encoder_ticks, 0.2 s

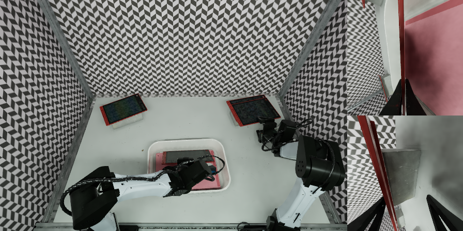R joints -16 111 48 35 -25 77, 479 -365 64, 88 19 -44, -43 -9 -90, 76. L joints -65 93 54 -16 -41 40, 259 7 103, 76 -11 -65, -65 -2 -76, 5. Camera -111 49 882, 63 2 -78, 1 -100 -2
1871,3315,2597,2444,1763,2926,76,1311,3108,2664,1868,1586,2502,5

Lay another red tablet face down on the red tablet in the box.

1869,3271,2591,2420,1770,2935,76,1311,3108,2664,1868,1586,2502,0
